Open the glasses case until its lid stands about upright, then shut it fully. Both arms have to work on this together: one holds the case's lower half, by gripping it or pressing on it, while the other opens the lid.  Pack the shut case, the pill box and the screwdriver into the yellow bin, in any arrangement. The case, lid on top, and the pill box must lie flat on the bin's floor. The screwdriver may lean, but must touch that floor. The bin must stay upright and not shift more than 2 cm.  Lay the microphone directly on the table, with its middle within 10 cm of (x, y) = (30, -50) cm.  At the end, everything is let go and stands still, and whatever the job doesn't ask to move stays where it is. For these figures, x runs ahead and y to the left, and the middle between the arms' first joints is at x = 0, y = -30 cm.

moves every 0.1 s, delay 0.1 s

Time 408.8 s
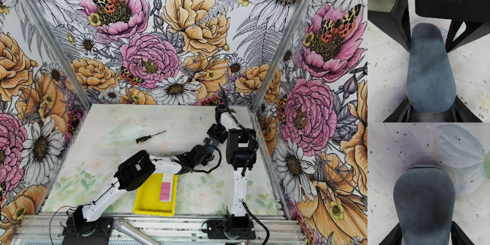C550 R547719397496600507579507440060 L537724382554549568578501437056

R508504485490508494518 L505500492
R507502485492506496511 L505500493
R506496489495504497500 L504500494
R505494492496503498500 L502500496
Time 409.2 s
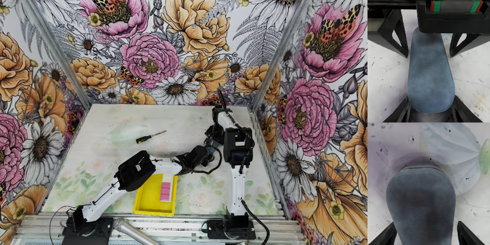C550 R548722395500600501576501435077 L538724381555549567577500436056

R505494493497502499500 L502500496
R505494493497502499500 L502500496500502500525
R504494493497502499500 L502500496500502500525
R504494493497502499500 L502500497500501500517
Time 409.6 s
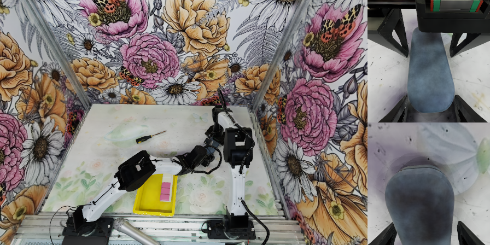C550 R548722395500600501576501435077 L538724380556549567577499436079

R503494493497501499500 L501500498
R504494493497501499500
R504494493497501499500
R504494493497501499500
R504494492496501499500
R504494492496501499500 L500492497
R503494494497501499500 L499485496
R503495496 L488478488499501502500
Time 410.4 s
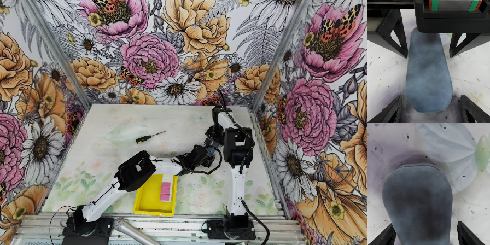C550 R548721394500600500576500435077 L538724380556549567577499436079

R503495497 L478471479
R503495497 L460463486494504508500
R503495497 L450455499490507513500
R500491494502501497500 L438454514485511519500
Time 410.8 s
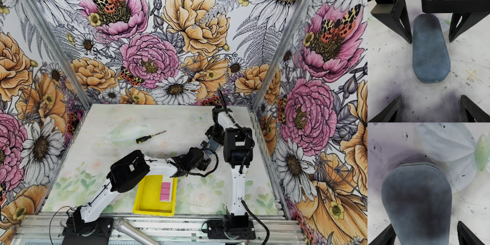C550 R548721394500600500576500435077 L529719373554559560574501433079

R498487490505501495500 L422462525481513526500
R493494484510501492500 L412481527477515531478
R488495485516501490500 L412493520475517533478
R489494495515501492500 L411503509473519533489
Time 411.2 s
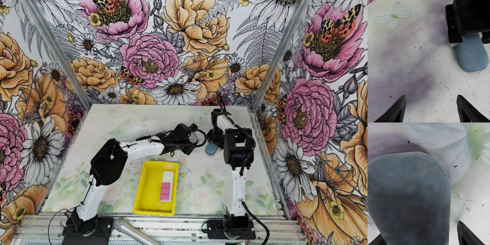C550 R547724388506600502575497434077 L505706388542578547569506428058

R494496504512501495500 L411511504472520533500
R501496510509502497500 L408525499471519532500
R503496506506502498500 L403533495471518531500
R503495503504502498500 L402531491473516527500
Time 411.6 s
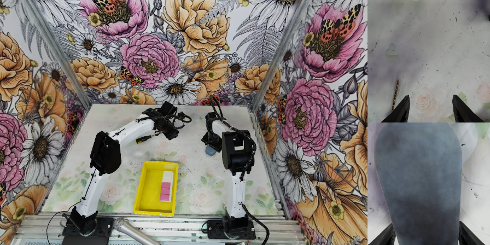C550 R544724388510599510576499435077 L479706398523594527558509419058

R504495502503501499500 L405524492476514523500
R503495500 L417518492480513518500
R503495500 L427515493483511516500
R502495499 L447512490486510513500
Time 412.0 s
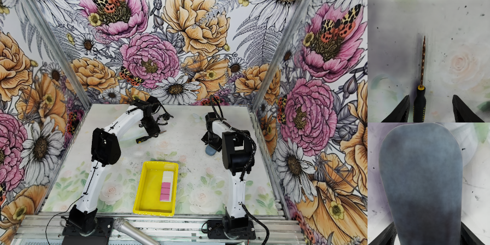C550 R544724389510599511575500434077 L451711403507599509550504413058

R502495499 L461510488488508510500
R502495499 L476507487490506507500
R502495499 L486505487492505505500
R502495499 L490504489494503504500
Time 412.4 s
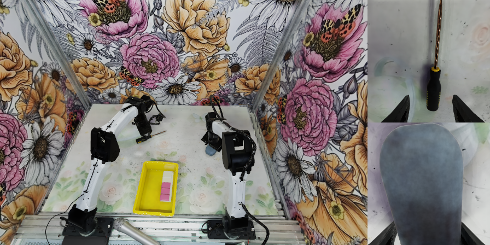C550 R544724389510599511575500434077 L446712402503600505546503411058

R502495499 L490504489494502504500
R502495499 L490504490494502504500
R502495498 L490504490494502504500
R502496498 L491504491495501503500
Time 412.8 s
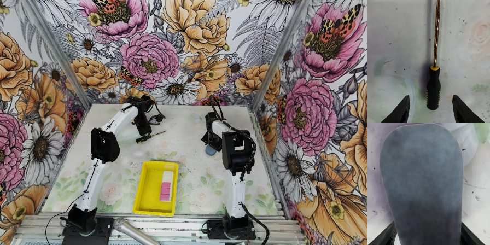C550 R544724389510599511575500434077 L445712402502600504545503411058

R501496499 L492505491495501503500
R501496500 L492505491495501503500
R501496499 L492505491495501503500
R501496499 L491505491495501503500
R501496500 L491505491495501503500
R501496500 L492505491495501503500
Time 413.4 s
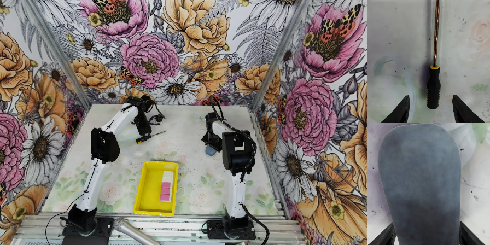C550 R545724389511599512575500434077 L445712402502600504545503411058

R501496500 L493504492495501503500
R501495500 L493504492495501503500
R501496500 L494504492496501502500
R501496500 L495504493496501502500
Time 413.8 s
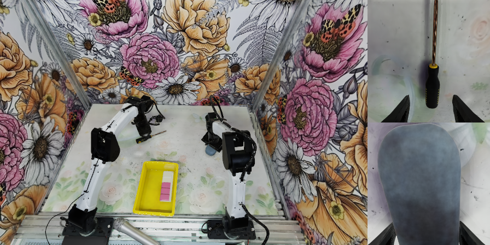C550 R545724389511599512575500434077 L445712401501600503545502411058

R501496499 L495504494496501502500
R501496500 L495501494497501502500
R501496499 L495501495497501502500
R501496499 L495502495497501502500
R501496500 L495502495497501502500
R501496500 L495502495497501502500
R501496500 L495502495497501502500
R501496499 L495502495497501502500
R501496500 L496502495497501502500
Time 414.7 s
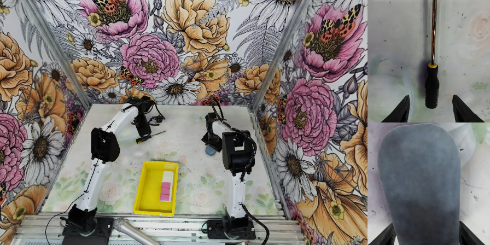C550 R545724389511599512575500434077 L444713401501600502544501410058

R501496500 L497501496
R501496500 L498501498
R501496500 L498501499
R501496500
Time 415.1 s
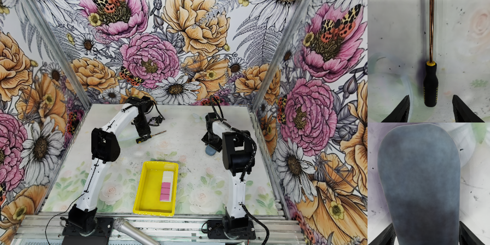C550 R545724389511599512575500434077 L444713400500600501543501410058

R500496500
R500496500
R500497499
hold
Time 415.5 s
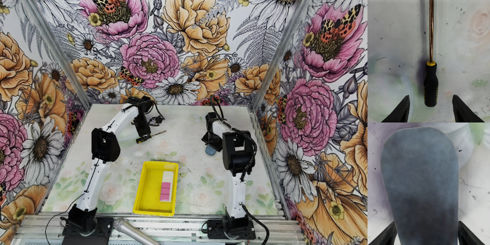C550 R545723389511599512575500434077 L444713400499600500543500410058

hold
hold
hold
R500499499500500500460
R500500499500500500460
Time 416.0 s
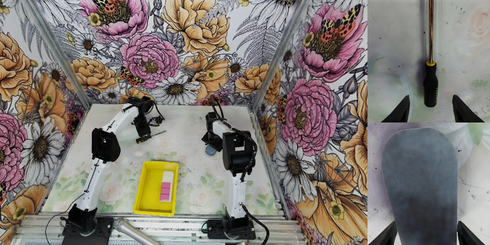C550 R545723388511599512575500434061 L444713400499600500543500410058

R500500500500500500467
R500500500500500500467
R500500501500500500467
R500494501
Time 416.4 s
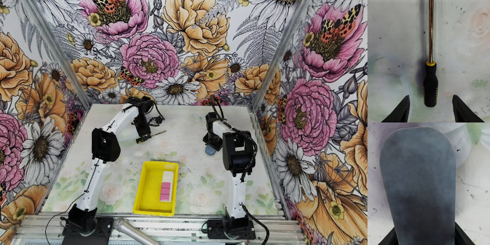C550 R545723388511599512575500434062 L444713400499600500543500410058

R500487500
R494474494
R489462491501498501490
R473456478503495503490
R458457465504492504490
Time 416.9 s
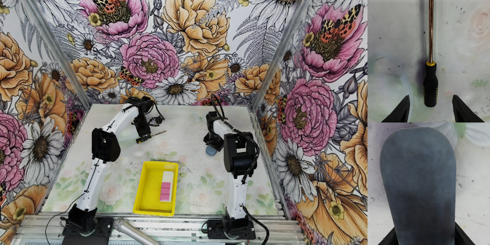C550 R544715384511599511576499435062 L444713400499600500543500410058

R446465451503489505490
R443473444501489506490
R445477444500490507490
R446477446500491507490
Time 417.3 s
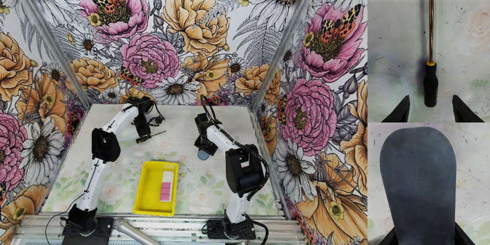C550 R527703367506598517584504447062 L444713400499600500543500410058

R446476446500492507490
R445476445499492507490
R446478443499492507490
R447479443498493507490
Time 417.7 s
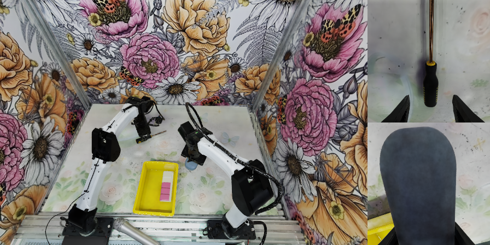C550 R509694350498598520591510459062 L444713400499600500543500410058

R446486445498492507490
R445492449499491507490
R439504456500488509490
R434512462501486510490
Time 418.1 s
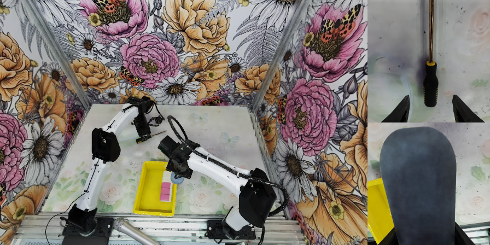C550 R492691332491598519595514473062 L444713400499600500543500410058

R431523470502486512490
R430533475501485511490
R440540485500489509490
R449540494500492508490
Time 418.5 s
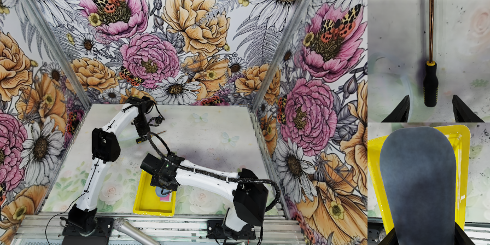C550 R475698322481596519597521489062 L444713400499600500543500410058

R459537502500496507490
R465536505500498507490
R470532504500498506490
R474529502500498505490
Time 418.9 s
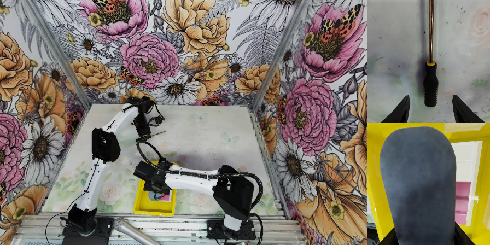C550 R469709323479596519597523491062 L444713400499600500543500410058

R477521501500498505490
R479516500500498504490
R483512499499498503490
R486510499499499503490
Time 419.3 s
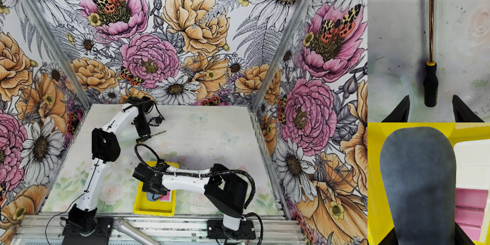C550 R466712324477595520596525492062 L444713400499600500543500410058

R487509498499499502490
R488508498
R488509498
R488509498
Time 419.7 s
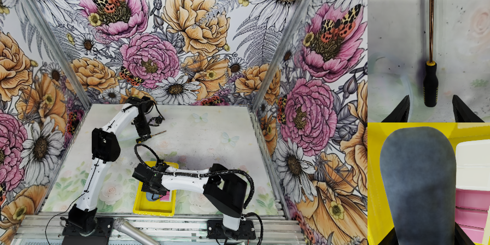C550 R466713324477595520596525492062 L444713400499600500543500410058

R488508498
R488508498
R488508498
R488508498
R488508498
R488508498
R489506498
R491501499499499503490
R493497501500499503490
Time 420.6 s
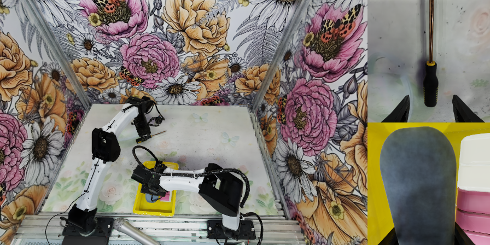C550 R464716323477596518597525492062 L444713400499600500543500410058

R495496501
R497496501
R498497501
R498497501
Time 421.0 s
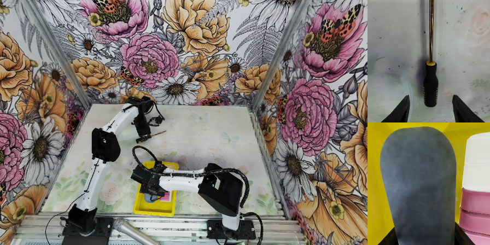C550 R463715324475595518596527493062 L444713400499600500543500410058

R498497501
R498497501
R498497501
R498497501
R498497501
R498497501
R499498501
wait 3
R501501501 L500503500
R500502501 L500506500
R500507501 L500514499
R500512502 L500523499
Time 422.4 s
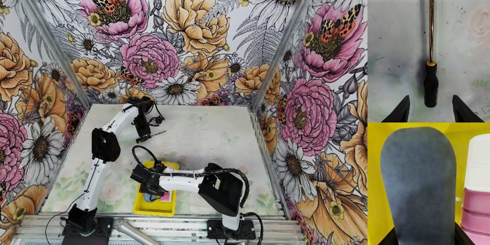C550 R462715324474595519596527493062 L444715400499600499543500410058

R500515502 L500524500501500499500
R502518501 L501519504503499498500
R504517500 L502510506505499498500
R506515499 L503500508506500497500
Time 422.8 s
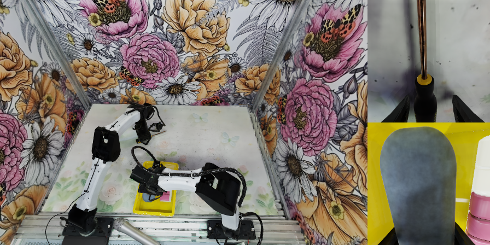C550 R460717325473594519595529493062 L443724398498600496543497410058

R506513499499500498514 L503500507505500497500
R507511499499500498507 L503499507504500498500
R507510499499500498506 L503499506504500498500
R507510498 L502499504503500498500
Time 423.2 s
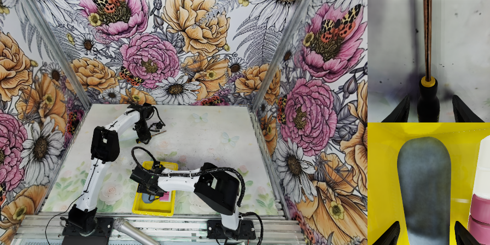C550 R460717325472594519595530493069 L443724399499600499543499410058

R508511497499499497500
R508511497499499497500
R508510497499499497500
R508509497499500497500
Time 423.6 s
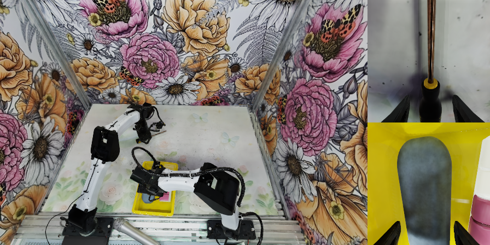C550 R460718325472594519595530493069 L443724399499600499543500410058

R508509497499500497500
R508503497499500497500
R508497496499500497500
R512482495499500497500
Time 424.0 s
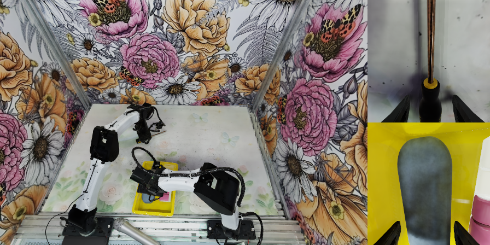C550 R460718325472594519595530493069 L443724399499600500543500410058

R516467493499500497500
R521449493
R525437493
R543442499500505499500
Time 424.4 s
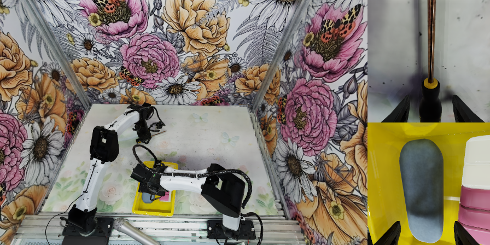C550 R463707323472594519595530493069 L443724399500600500543500410058

R560453504499508497500
R578473512498516495500
R589490516497521493500
R593507517496526492500
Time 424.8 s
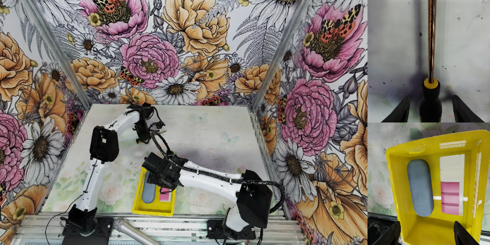C550 R481693328472593524592533481069 L443724399500600500543500410058

R591514520496529494500
R587516521497531495500
R584515521498531496500
R571512517499526497500
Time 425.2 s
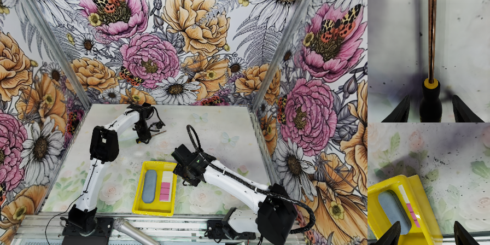C550 R508696336483594529582530451069 L444724400500600500543500410058

R561511513499522497500
R542508507499514497500
R529506503499509497500
R516505499499504497500
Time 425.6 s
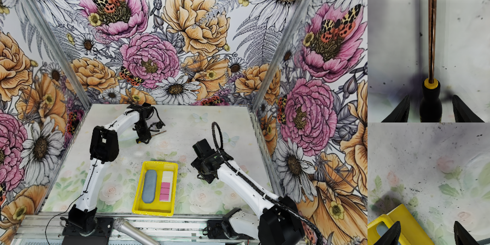C550 R523698341490595531569529434069 L444724400500600500543500410058

R511504496
R508504495
R508504495
R508504495
R508504495
R508504495
R508504495
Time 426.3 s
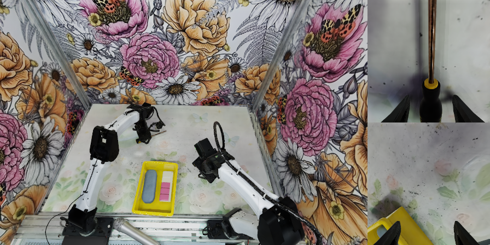C550 R524698341490595531569529433069 L444724400500600500543500410058

R507503496
R505501497
R503501498
R502501498
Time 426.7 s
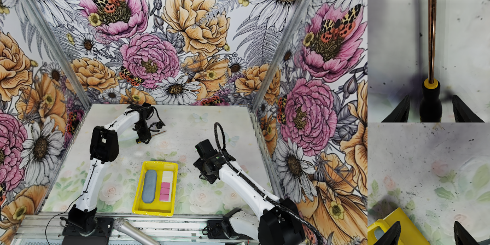C550 R525699341491595531569528433069 L444724400500600500543500410058

R502501498
R502501498
R502501498
R502501498
R501501498
R501501498
hold
